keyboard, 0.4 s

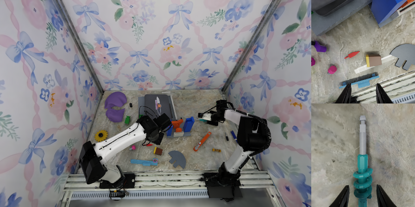R 397 861 515, -17 92 35, 20 -32 93, 43. L -9 717 308, 6 97 23, 91 4 -41, 37. Camera 900, 0 78 62, 100 0 0

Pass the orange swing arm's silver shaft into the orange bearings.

R> r39 s24 k4 e13 j6 x1 L> d93 f11 s44 k2 e7 l8 x1
